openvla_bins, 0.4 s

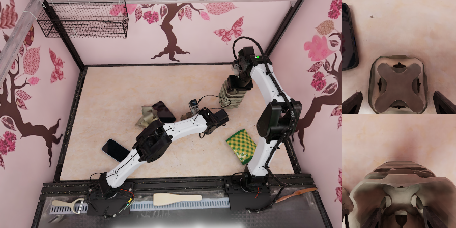R 317 -124 942, -2 28 96, 100 -6 4, 54. L 116 32 980, -21 -15 97, 94 -28 16, 92. Camera 917, 0 -49 -87

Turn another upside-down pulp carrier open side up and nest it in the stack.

128 133 136 128 128 128 170 127 127 134 128 128 128 254
